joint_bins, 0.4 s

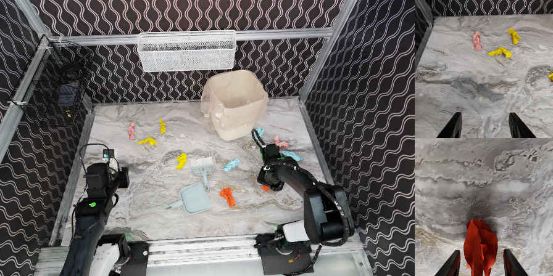R joints 9 81 41 -41 8 37, 240 -292 30, 16 -11 -98, -50 -87 1, 44. L joints 1 43 30 -21 1 0, 278 302 163, 81 0 -58, 0 -100 0, 51. Camera -137 -6 974, 55 -3 -83, -6 -100 0

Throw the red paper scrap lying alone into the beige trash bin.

128 128 127 128 127 128 95 128 128 128 128 128 128 139
